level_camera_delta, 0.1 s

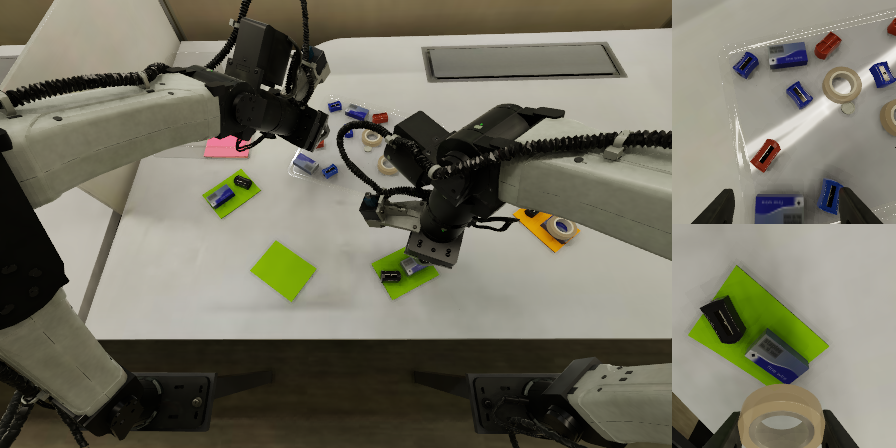R 137 461 168, 2 100 -2, 36 1 93, 46. L -59 434 411, 38 76 53, 81 0 -58, 63. Camera 541, -2 91 42, 100 3 0

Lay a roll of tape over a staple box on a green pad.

R498515497503503502489 L535507514499505501501
